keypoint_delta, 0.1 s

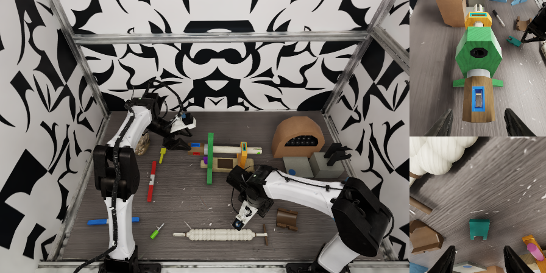R 183 823 348, 17 97 19, -76 1 64, 56. L -65 699 546, 77 64 -3, -4 0 -100, 60. Camera 882, 0 78 63, 100 0 0

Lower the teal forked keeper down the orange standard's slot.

R506520508496501502505500498 L500500500500500495500500504
